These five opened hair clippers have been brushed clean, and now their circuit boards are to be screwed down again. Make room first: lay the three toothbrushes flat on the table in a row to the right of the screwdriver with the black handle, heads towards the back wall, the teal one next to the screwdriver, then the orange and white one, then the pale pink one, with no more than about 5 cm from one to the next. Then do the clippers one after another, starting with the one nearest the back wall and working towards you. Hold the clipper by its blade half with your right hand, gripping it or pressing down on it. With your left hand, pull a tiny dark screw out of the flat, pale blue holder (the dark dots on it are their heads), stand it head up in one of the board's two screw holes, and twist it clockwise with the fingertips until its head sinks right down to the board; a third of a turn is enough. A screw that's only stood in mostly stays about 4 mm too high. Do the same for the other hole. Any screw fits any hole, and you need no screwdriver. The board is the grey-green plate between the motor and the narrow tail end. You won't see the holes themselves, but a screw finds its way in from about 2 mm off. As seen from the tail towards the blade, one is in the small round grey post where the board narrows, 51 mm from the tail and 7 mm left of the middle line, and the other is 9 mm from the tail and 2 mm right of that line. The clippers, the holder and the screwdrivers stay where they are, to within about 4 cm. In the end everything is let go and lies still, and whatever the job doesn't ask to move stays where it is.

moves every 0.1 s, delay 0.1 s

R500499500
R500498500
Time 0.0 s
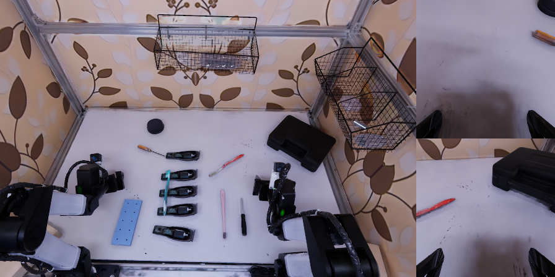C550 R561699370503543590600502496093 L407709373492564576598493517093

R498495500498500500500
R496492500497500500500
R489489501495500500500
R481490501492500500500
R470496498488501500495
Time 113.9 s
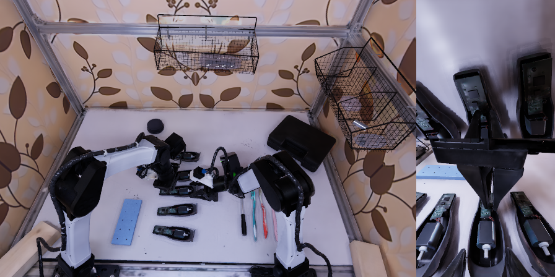C550 R487708360409542499499501600041 L469708361511599499521498598005

hold
L500502500503523500500
L500502500506547500500
L500503500508567500500
L500503499509578500500
L500504499509583500500
L500505499510585500500
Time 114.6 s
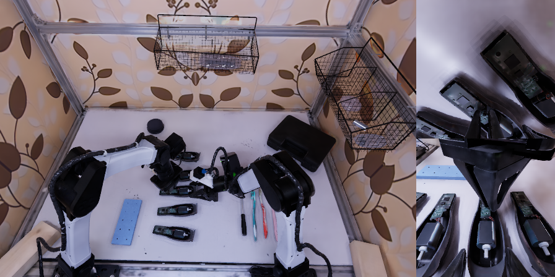C550 R487708360409542499499501600041 L470708362511599500572492569005

L500505499510586501500
L500503499510587501500
L500502499510587501500
L500501499510588501500
L500501499510588501500
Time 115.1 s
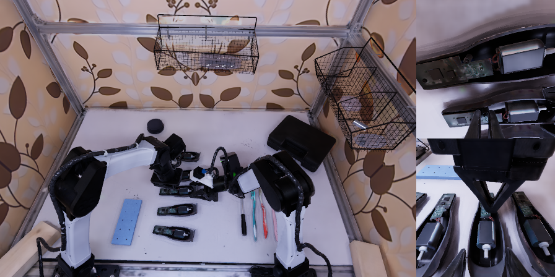C550 R487708360409542499499501600041 L470709362512599500596489474005

L499501499510588501500
L499501499507564501500
L499501499505540501500
L499501499502521501500
L499501500501511501500
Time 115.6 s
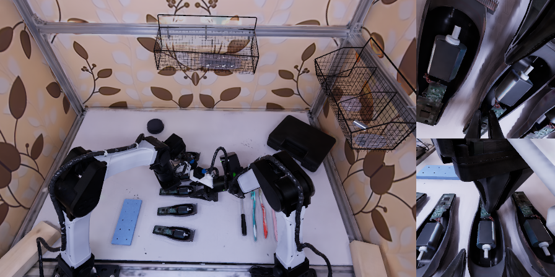C550 R487708360409542499499501600041 L470709361512599500550494414005

L499501499501508501500
L499501499500507501500
L499501500500505501500
L499501500500503501500
hold
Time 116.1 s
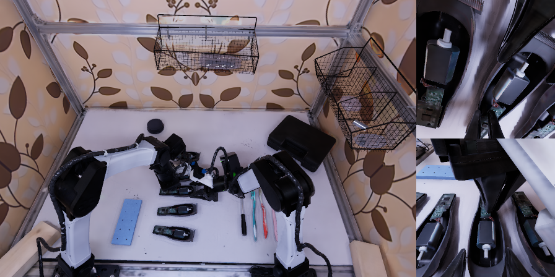C550 R487708360409542499499501600041 L470709361512599500542495410006

hold
hold
L499500499499498501514
L499500499499496501508
L500498500499491500500
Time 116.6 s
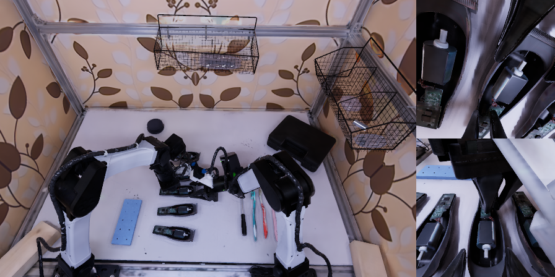C550 R487708360409542499499501600041 L470709361511599500540495409013

L500495502499486500500
L499487502497474500500
L498478502496464500500
L490473497496448501500
L483470493497437501500
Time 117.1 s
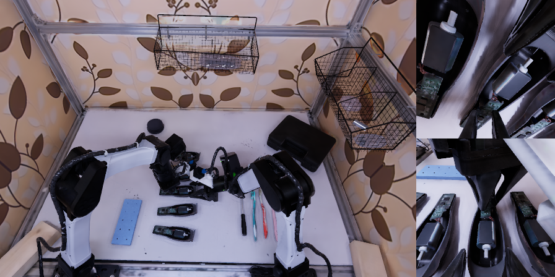C550 R487708360409542499499501600041 L469708359508600497557492418014

L471473483497427501500
L461476477498421501500
L455482475499417501500
L454487477500415502500
L456489478501414502500
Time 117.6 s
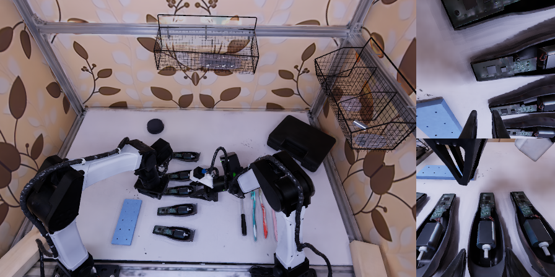C550 R487708360409542499499501600041 L456704348505600494599495485014

L457490479502414502500
L457490480503414502500
L457491479504414503500
L458495480504414504500
L459499479503414504500
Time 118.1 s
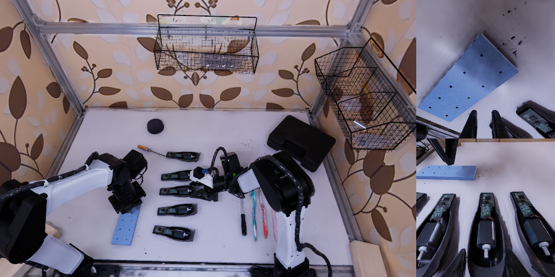C550 R487708360409542499499501600041 L438704336503600495569501572013

L470507486503426504500
L481513493503438503500
L492511501504458502500
L497507507505472501500
L499502510506482500500
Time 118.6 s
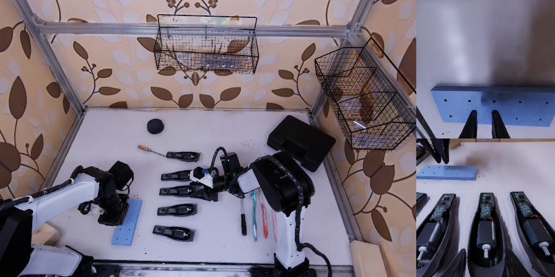C550 R487708360409542499499501600041 L429708328500600494506506600013

L498502509505487500500
L498501507505490500500
L498500506504492500500
L497498506504492500500
L497498505504493500500
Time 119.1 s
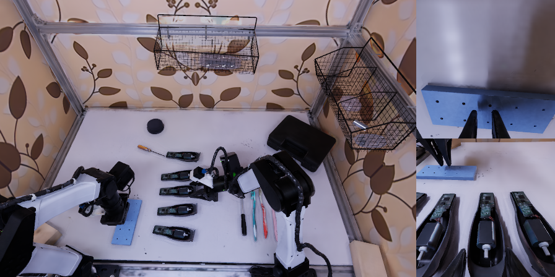C550 R487708360409542499499501600041 L430709330500600496499504600013

L497498505504493500500
L497498505503493500500
L498497504503494499500
L499497504503495499500
L500497502502497499500
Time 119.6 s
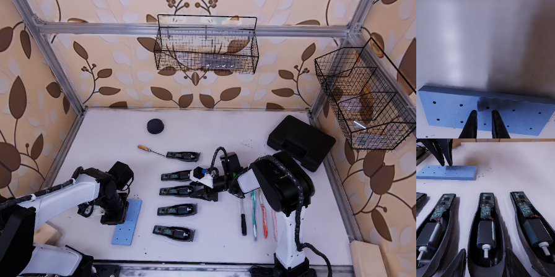C550 R487708360409542499499501600041 L429709330500600498494502600013

hold
hold
hold
L499502500
L499504500
L499507500
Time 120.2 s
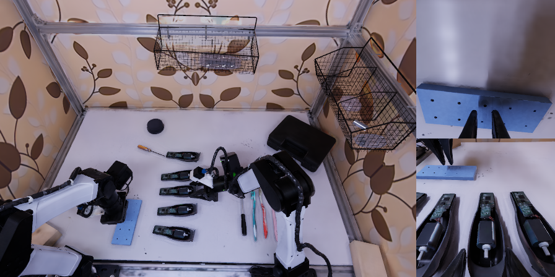C550 R487708360409542499499501600041 L429709331501600499491501600013

L500508500
L501508500
L501507501
L501505501
L501504500
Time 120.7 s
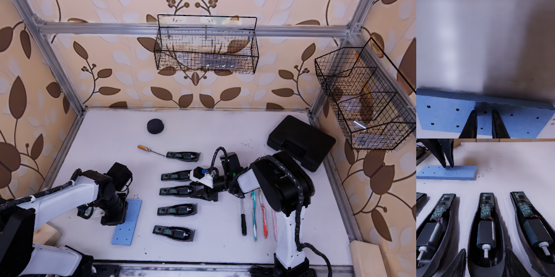C550 R487708360409542499499501600041 L428711331501600500491500600013

L500503500
L500503499
L500502499
hold
hold
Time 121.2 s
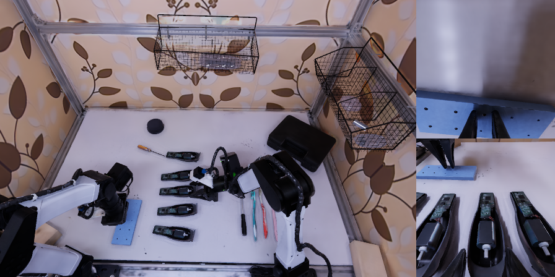C550 R487708360409542499499501600041 L429712331501600499491501600013

hold
L500501499500501500495
L500501499500501500495
L500501499499500500495
L500501498499500500495
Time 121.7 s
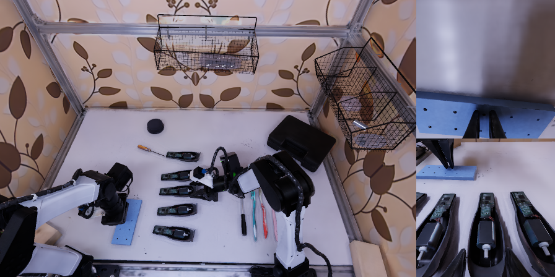C550 R487708360409542499499501600041 L429712331501600500492500600007

L500500499500500500495
L500501499500500500495
L500501499500500500495
L500501499500500500495
L500499499500500500505
L500498499
L500495499
L500491499
L503476501500502499500
L505461503500504498500
L523462520500507496500
L540471533500510494500
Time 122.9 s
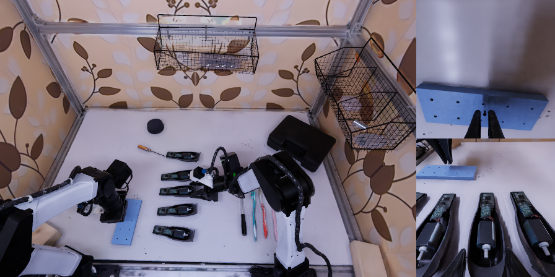C550 R487708360409542499499501600041 L429706333501600500494500600005

L553486541498511494500
L559493544498511493500
L560493547500510492500
L561492549502510492500
L549499537502508493500
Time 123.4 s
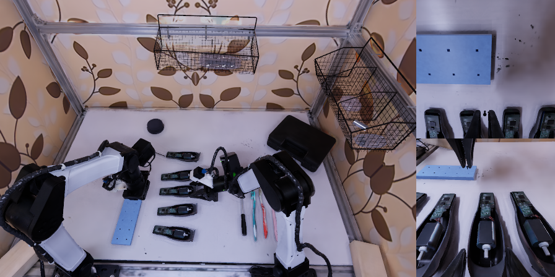C550 R487708360409542499499501600041 L447703351506600498506502600005

L536506523502506494500
L520507508501503496500
L514503505501502496500
L511499505502502496500
L510499503501502497500
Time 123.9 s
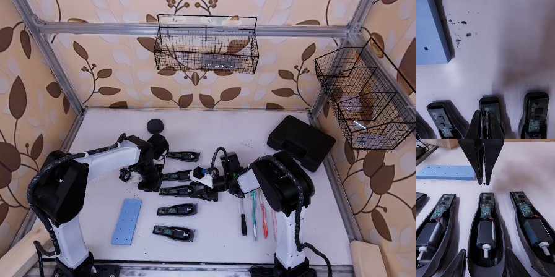C550 R487708360409542499499501600041 L456707358509600499511500599005

L509500502
L508500501
L508499501
L508498501
L508498501
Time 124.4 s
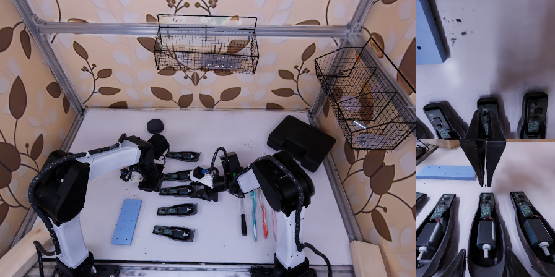C550 R487708360409542499499501600041 L456707359510600499512500599005

L507498501
L506497501
L504497502
L503497503
L501498503
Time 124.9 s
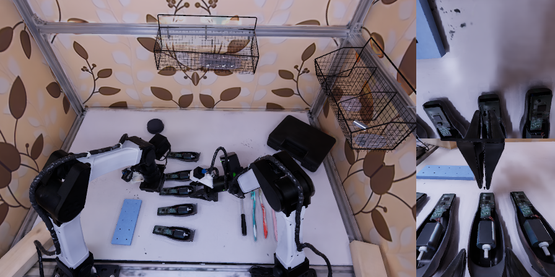C550 R487708360409542499499501600041 L458707359511599498513500599005

hold
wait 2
L500502500
L500504500
L500507499
L500509498
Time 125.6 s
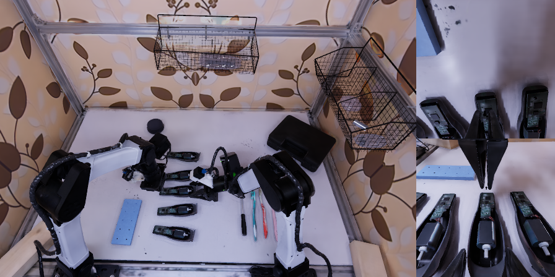C550 R487708360409542499499501600041 L459707359512599499513499599005

L499510497
L498511496
L497510494
L497508494
L497508494
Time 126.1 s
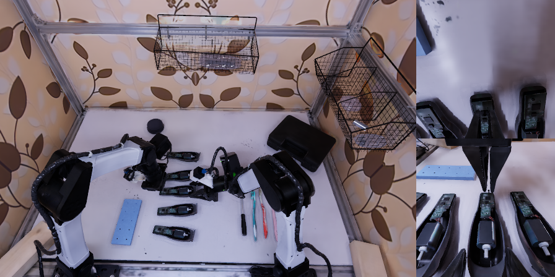C550 R487708360409542499499501600041 L459708360512599500513498599005

L497508494
L497508494
L497507494
L497507494
L497507494
L497507495
L498506496
L499505498
L499503499
L499501499
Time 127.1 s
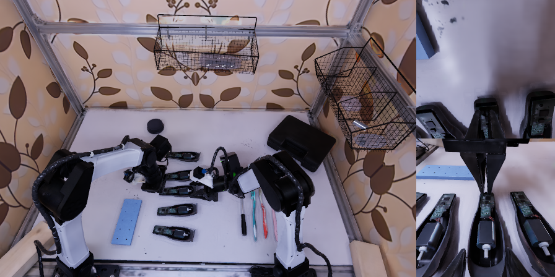C550 R487708360409542499499501600041 L459710359512599499513499599005

hold
L499500498
L499501499503523501500
L499502499506547500500
L499502499508567500500
L500502500509577500500
L500502500510582501500
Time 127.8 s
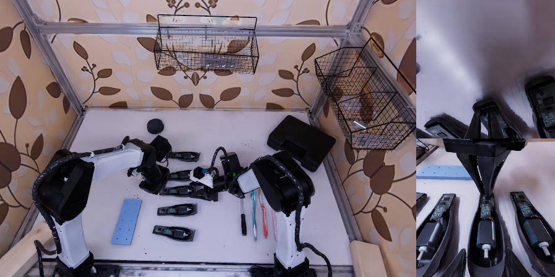C550 R487708360409542499499501600041 L459710359512599499551494586005

L500502500510585501500
L500501500510586501500
L500501500510587500500
L500501500510588500500
L501501500510588500500
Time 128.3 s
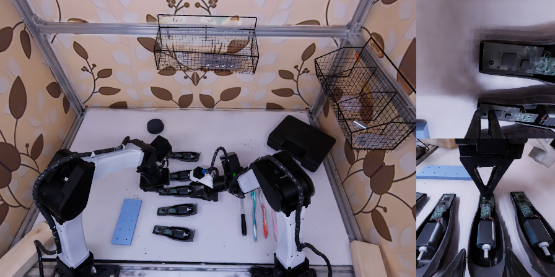C550 R487708360409542499499501600041 L459711359512599499599488503005

L501501499510588500500
L501501499510588500500
L501501499508566501500
L500501499505543501500
L500501499503524501500
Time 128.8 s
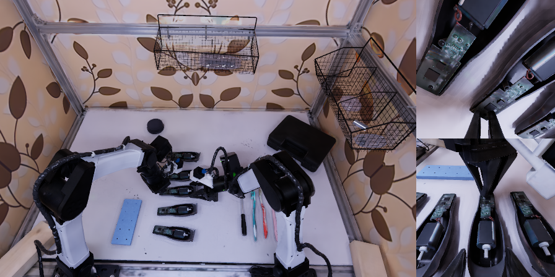C550 R487708360409542499499501600041 L460711359512599499563492423006

L499501499501515501500
L499501499501510501500
R500500500500500500519 L499500499500505501514
R500500500500500500519 L499500499500502501508
R500499501501501500513 L499498500499495501500
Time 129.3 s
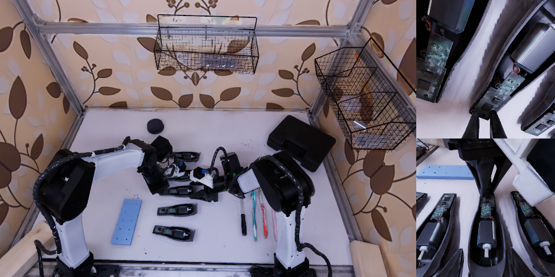C550 R487709359409542499499502600053 L460710359512599499550493414012

R499498502 L498496502499488500500
R499498502 L497487501497475500500
R499498502 L496478501496464501500
R499498501 L490472492495447502500
R499498501 L486468486496435502500
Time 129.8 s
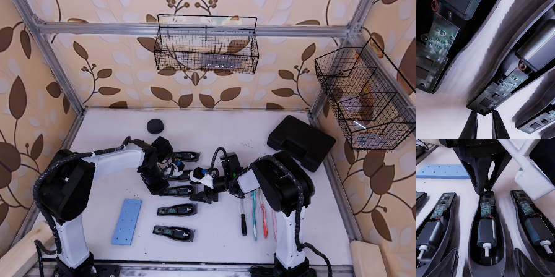C550 R487709359409542499500501600059 L459710357509600497564492424013

R500496501 L478472473497425502500
R501494501 L471480462496419503500
R505485500 L468488456495416503500
R509477500 L469491457496414504500
R515468488501498501500 L470492459498414504500
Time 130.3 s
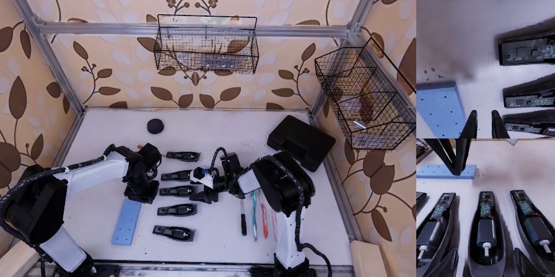C550 R487708359409543500500501600059 L450704343506600496600494497013

R519464476501497501500 L470492459499413504500
R518476456499495501500 L470495460500413505500
R513488442498493501500 L470498461500412505500
R506504452497493501500 L478506474500422505500
R498512467498494501500 L484514485500431504500
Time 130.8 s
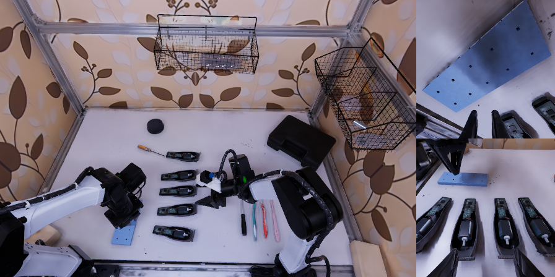C550 R494699348410543499499499600059 L439704325503600498560500580013

R495508487500496502500 L492513496501452503500
R495505496501497502500 L497509502503469502500
R497502499 L500503506504482500500
R497500499 L500502506503488500500
R498499498 L499501505502491500500
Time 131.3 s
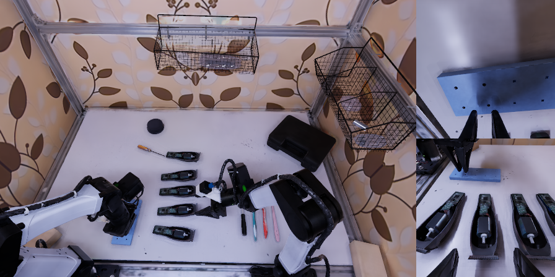C550 R493702342410543496496500600059 L436709322501600497521503598013

R498499498 L499500504502493501500
R499499498 L498499503502493501500
R499499498 L498498503502494501500
R499499498 L498498502502494500500
R499499498 L498498502502494500500
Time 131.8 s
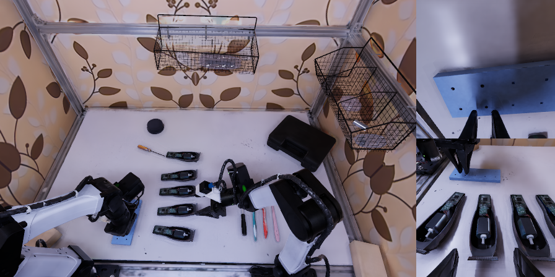C550 R493702343410543496495500600059 L437710322500600498518502598013

R499499498 L498498502502495500500
L499498502501497500500
L499498502
hold
hold
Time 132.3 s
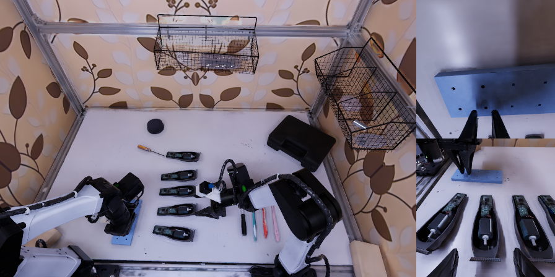C550 R493702342409542495494500600059 L436709323500600499514501599013

hold
R498501500 L500501501
R497503500 L500503501
R494507500500502500500 L500505501
R492509501501503500500 L500506501
R493509502501504500500 L500507500
R495509503501505499500 L499506500
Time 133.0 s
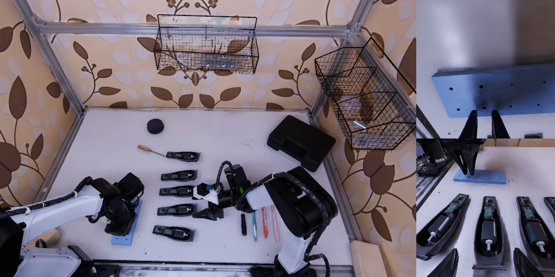C550 R490704340409541492492502600059 L436710323501600500514500599013

R496509505502505499500 L499506499
R496509505502505499500 L499506499
R497510504502505499500 L499506499
R498509504501505499500 L499505499
R498507505501504499500 L499505499
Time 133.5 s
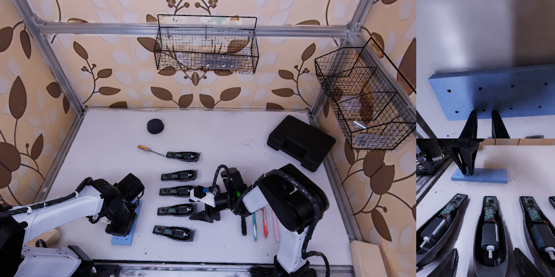C550 R488707340409541493493502600059 L437711323501600500514500599013

R500505505502504499500 L499504499
R501504505502504499500 L498504498
R501502505502504499500 L499503499
R502503504501504498500 L499502499
R502504503501504498500
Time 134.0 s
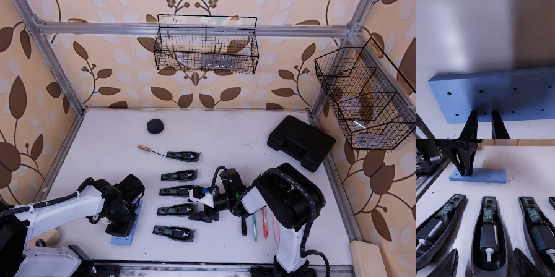C550 R487707340409540494494501600059 L436712323500600499514501599013

R503504503501504498500
R502503503501503499500
R502502503
R501500502
hold
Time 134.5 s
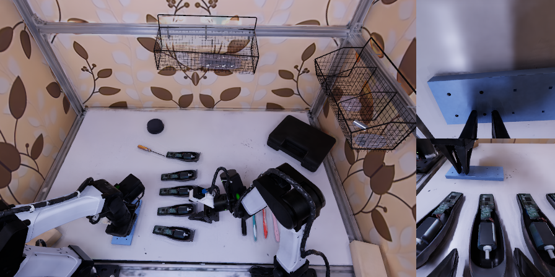C550 R487708341409541497497500600059 L436712323500600499514501599013

hold
hold
hold
R500500500499500500495 L500500500500500500495
R500500500499500500495 L500500500500500500495
R500500500499500500490 L500500500500500500495
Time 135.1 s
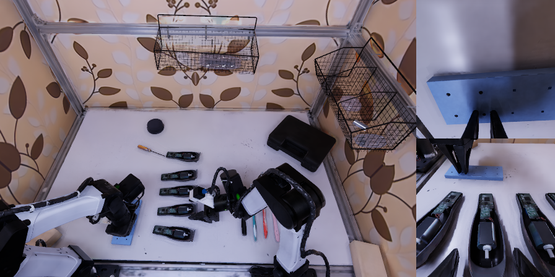C550 R487708341409541498497500600057 L436712323500600499514501599009

R500500500500500500490 L500500499500500500495
R500500500500499500490 L500500500500500500495
R500500500500499500490
R500500500500499500490
R499500499500499500490 L500500500500500500505
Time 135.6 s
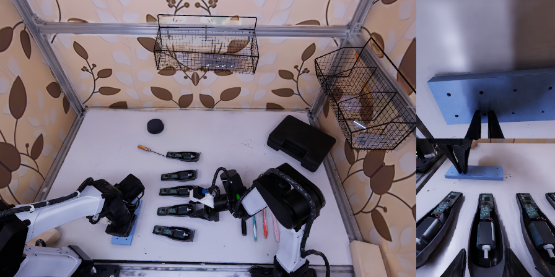C550 R487708341409541498497500600041 L436712323500600499514501599005

R499500499500499500495
R499500499500499500495
R500500500500500500495 L500499500
R500500500500500500505 L500498500
L500494500
L500491500
L502476501500502499500
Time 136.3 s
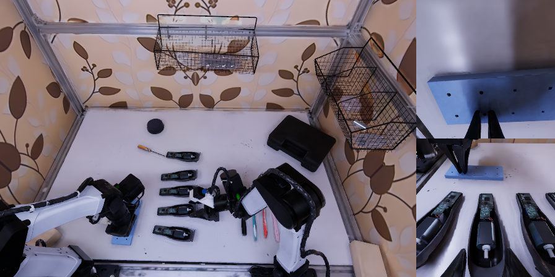C550 R487708341409541498497500600041 L436712323500600499514501599005

L504461502501504498500
L524461514501507496500
L542470523500509495500
L557486528498511495500
L566494531498512494500
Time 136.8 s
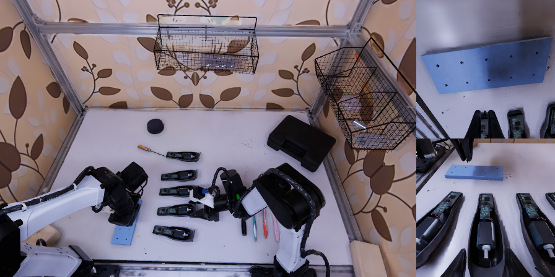C550 R487708341409541498497500600041 L443702329502600501519498598005

L569494534500511491500
L572493538502510490500
L558500528502508491500
L542508517502506493500
L524509505501504495500
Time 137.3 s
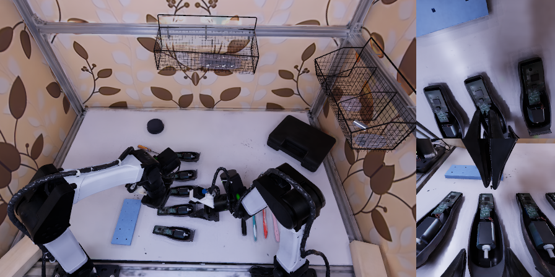C550 R487708341409541498497500600041 L465703343507600499531498595005

L516505502501503496500
L513502501501502496500
L511502500500502497500
L509502498500502497500
L508503497499502498500
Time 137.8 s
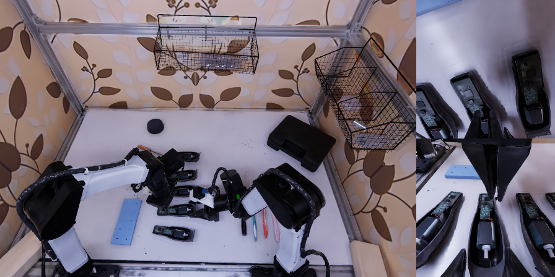C550 R487708341409541498497500600041 L468705344510600501532496595005

L508502497499502498500
L508501497499502498500
L508501497499502498500
L508500497499502498500
L507500497
L505499499
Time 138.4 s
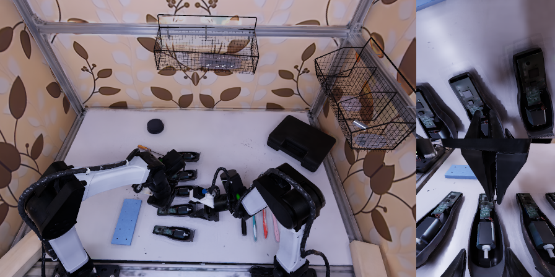C550 R487708341409541498497500600041 L469706344510600500533496594005

L504499500
L502499501
L502499502
L501498502
L501498502
L501498502
L501498501
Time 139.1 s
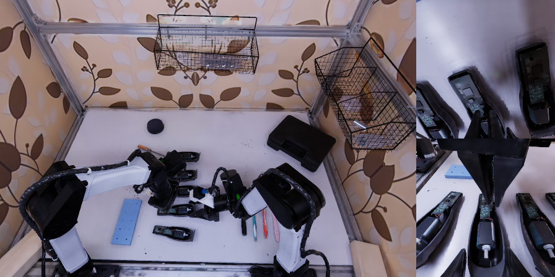C550 R487708341409541498497500600041 L470706344511599500534497594005

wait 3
L500500498
L500501496
L500502495
L499503494
L498505495
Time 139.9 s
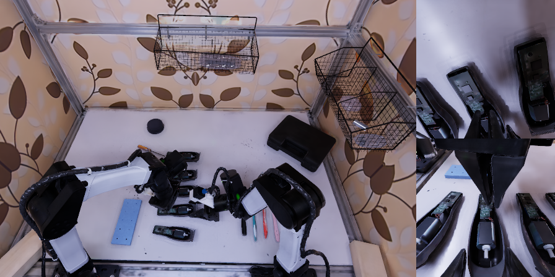C550 R487708341409541498497500600041 L471706343511599500535496594005

L497506495
L496506495
L497505496
L497504497
L497504497
